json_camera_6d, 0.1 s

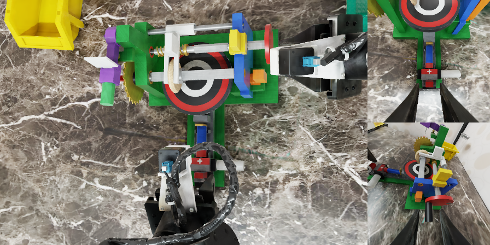R 148 -90 586, -67 -10 74, -6 -98 -18, 39. L 22 95 658, 28 -51 81, 95 0 -32, 39. Camera 692, -32 -7 -95
{"right": {"position": [0.148, -0.090, 0.586], "rotation": [-0.742, 0.163, -0.651, -0.057, -0.982, -0.181], "gripper": 0.039}, "left": {"position": [0.022, 0.095, 0.658], "rotation": [-0.166, -0.858, -0.486, 0.947, -0.001, -0.322], "gripper": 0.039}}

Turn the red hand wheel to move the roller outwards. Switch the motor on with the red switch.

{"right": {"position": [0.149, -0.090, 0.588], "rotation": [-0.740, 0.163, -0.653, -0.061, -0.983, -0.176], "gripper": 0.040}, "left": {"position": [0.022, 0.095, 0.658], "rotation": [-0.166, -0.858, -0.485, 0.947, -0.001, -0.322], "gripper": 0.040}}
